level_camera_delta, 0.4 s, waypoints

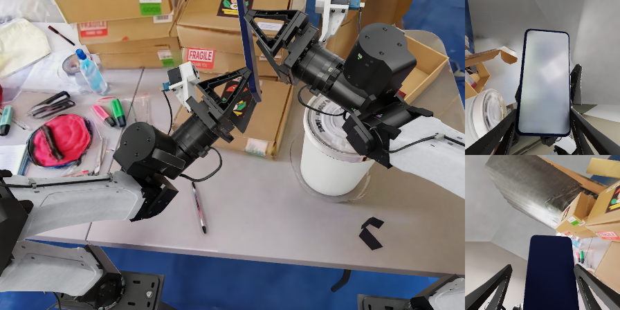R 22 341 428, -77 -14 62, 20 87 45, 94. L 4 390 362, 75 -38 53, -21 -91 -35, 76. Camera 718, -5 86 51, 100 6 0

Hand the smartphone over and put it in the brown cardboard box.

R498508508496498500501 L498497500501499499490
